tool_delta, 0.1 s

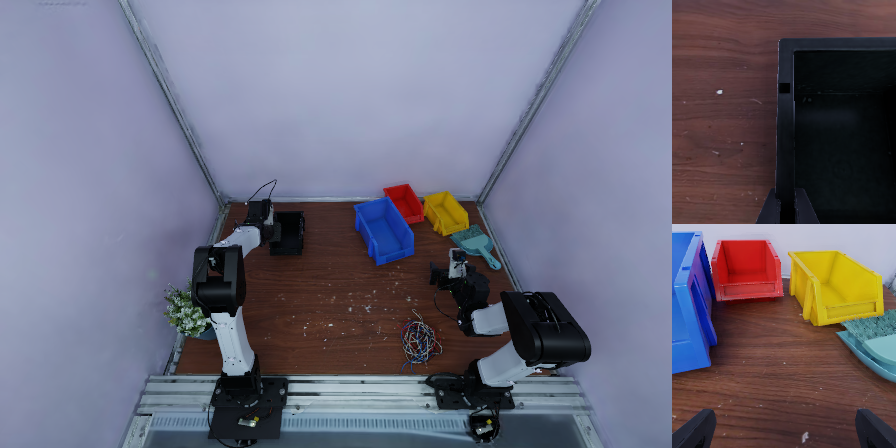R 362 799 486, -2 30 95, 100 -4 4, 91. L -255 806 638, 0 78 63, 100 0 0, 10. Camera 881, -1 77 64, 100 1 0

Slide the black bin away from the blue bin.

R500500500500500500496 L500500500500500500490
